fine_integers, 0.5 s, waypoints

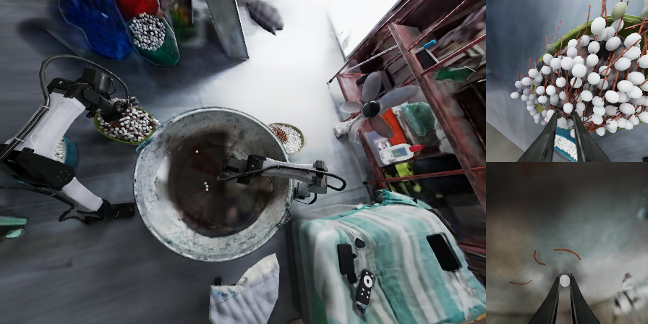R 109 -150 90, -3 2 -100, 95 -30 -4, 12. L 435 427 168, 30 17 -94, -83 -44 -35, 22. Camera 0 0 850, 24 -21 -95, -10 -98 19
10886,-14974,9046,-24999,-18438,269,1212,43541,42692,16782,-24176,14572,-2497,2186

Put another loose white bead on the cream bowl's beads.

10987,-14765,11629,-25084,-18331,279,626,43543,42691,16795,-24176,14572,-2498,2250
